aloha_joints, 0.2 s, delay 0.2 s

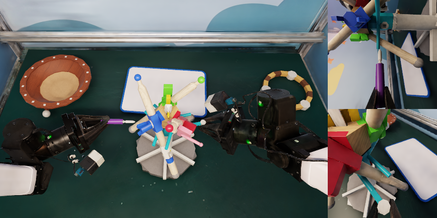R joints 17 74 40 -3 -37 -24, 307 -105 157, 43 76 -49, 87 -50 -1, 15. L joints 0 94 20 73 62 88, 319 157 160, 47 -88 -1, -5 -1 -100, 12. Camera 4 10 703, 54 -1 -84, -1 -100 1
[-0.003, 1.642, 0.356, 1.272, 1.077, 1.539, 0.13, 0.305, 1.294, 0.702, -0.060, -0.641, -0.424, 0.15]

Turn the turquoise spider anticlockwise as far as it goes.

[-0.148, 1.682, 0.332, 1.335, 0.918, 1.579, 0.00, 0.310, 1.300, 0.709, -0.059, -0.631, -0.423, 0.00]
